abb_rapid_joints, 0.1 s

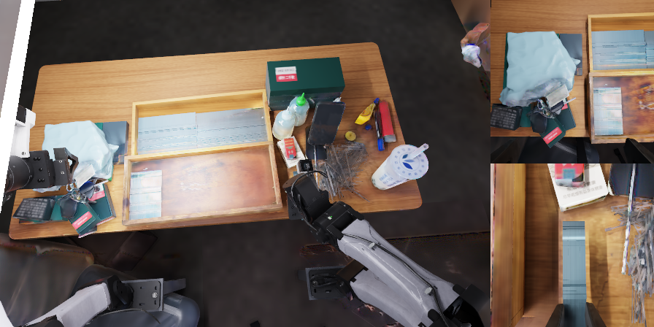R joints 34 65 34 -34 16 28, 228 -198 59, 47 -1 -88, 3 -100 2, 19. L joints 13 76 98 -83 7 11, 277 346 303, 49 0 -87, 1 -100 0, 92. Camera 55 -40 857, 33 -1 -94, -6 -100 -1
T_ROB_R: MoveAbsJ [33.6,65.3,34.0,-34.1,16.1,27.9], vmax, fine, tool0;
T_ROB_R: g_MoveTo 19.1;
T_ROB_L: MoveAbsJ [12.6,75.7,98.3,-83.1,6.6,10.6], vmax, fine, tool0;
T_ROB_L: g_MoveTo 92.0;

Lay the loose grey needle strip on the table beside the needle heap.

T_ROB_R: MoveAbsJ [33.5,65.7,34.3,-32.7,15.5,27.5], vmax, fine, tool0;
T_ROB_R: g_MoveTo 0.0;
